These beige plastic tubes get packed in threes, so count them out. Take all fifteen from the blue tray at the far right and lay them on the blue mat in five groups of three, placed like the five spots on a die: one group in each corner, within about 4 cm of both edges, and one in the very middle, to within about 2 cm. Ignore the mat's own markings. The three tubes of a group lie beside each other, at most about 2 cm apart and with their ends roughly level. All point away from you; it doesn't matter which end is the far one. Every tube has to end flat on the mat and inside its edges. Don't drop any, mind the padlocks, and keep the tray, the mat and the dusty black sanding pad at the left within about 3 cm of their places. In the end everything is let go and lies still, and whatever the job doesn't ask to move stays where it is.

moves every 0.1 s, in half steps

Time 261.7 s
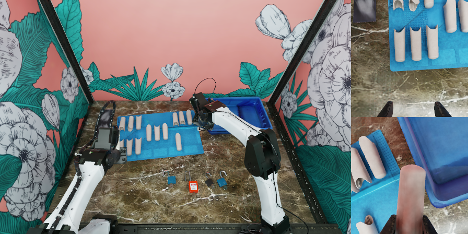C551 R531697398505589545593512466028 L438687349496585553600501506047

R426420466512466499490
R434426471514472498490
R432438468512468499490
R430448466510466497490
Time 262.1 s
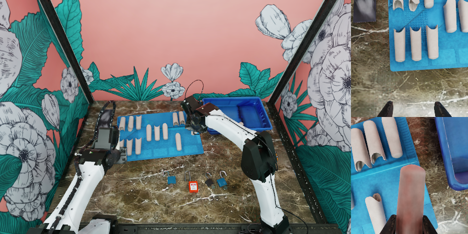C551 R522696391503590543598505483028 L438687349496585553600501506047

R441450475512472499490
R445472476508470497490
R454490481506472495490
R464496488504476496490
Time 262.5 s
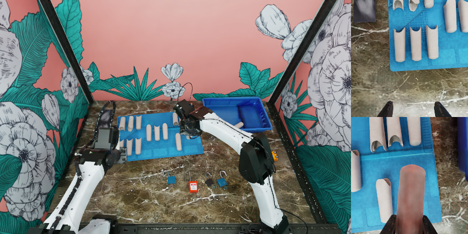C551 R515696386501590543600500498028 L438687349496585553600501506047

R475512493502480496490
R481520496500486496490
R486522500498488496490
R486518500500492498490
